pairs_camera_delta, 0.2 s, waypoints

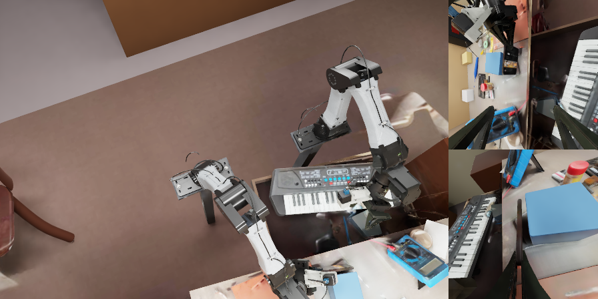R 299 383 1248, 79 -1 61, 11 99 -12, 8. L 414 199 1208, -26 79 55, -25 -61 75, 92. Camera 1486, 0 -33 -94

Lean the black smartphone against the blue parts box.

R: position x=+8 y=+6 z=-2 rotation rx=+0.2 ry=+1.6 rz=-2.5 grip=-8 | L: rotation rx=-0.2 ry=+0.6 rz=-0.2
